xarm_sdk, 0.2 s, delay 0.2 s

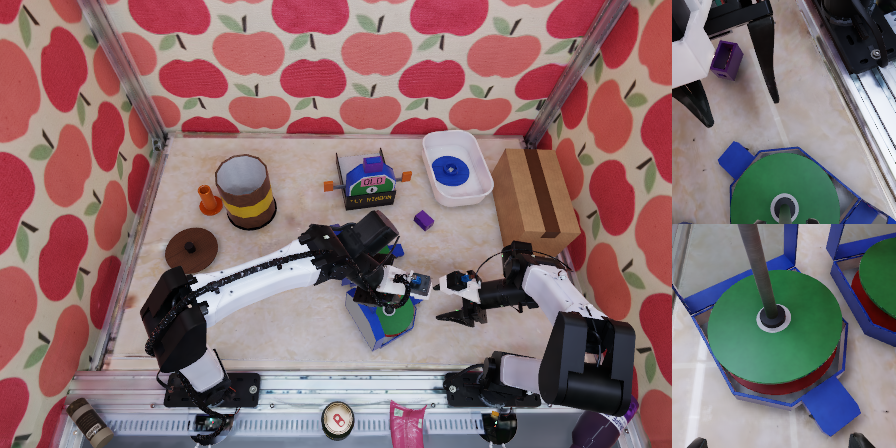R 172 -198 97, 5 80 -59, 100 -6 0, 65. L 152 -86 193, -12 -65 -75, -93 33 -14, 20. Camera -141 50 963, 51 -1 -86, 0 -100 1
right.set_servo_cartesian([171.5, -197.7, 97.2, 179.7, -53.8, 86.6])
right.set_gripper_position(589)
left.set_servo_cartesian([151.8, -86.5, 193.0, -169.8, -40.1, -116.3])
left.set_gripper_position(179)

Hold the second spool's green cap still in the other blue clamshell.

right.set_servo_cartesian([171.7, -197.7, 97.2, 179.6, -53.8, 86.6])
right.set_gripper_position(592)
left.set_servo_cartesian([160.4, -91.5, 185.4, -179.1, -41.0, -110.9])
left.set_gripper_position(0)
